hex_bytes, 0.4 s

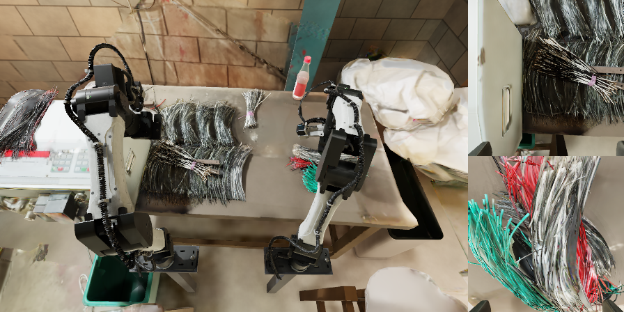R 340 743 541, 13 99 1, 30 -5 95, 84. L -254 565 463, 0 89 45, 100 1 -1, 94. Camera 877, 1 83 56, 100 -1 0

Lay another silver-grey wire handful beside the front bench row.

7DA7DFA137977C9711299800800800800800800000
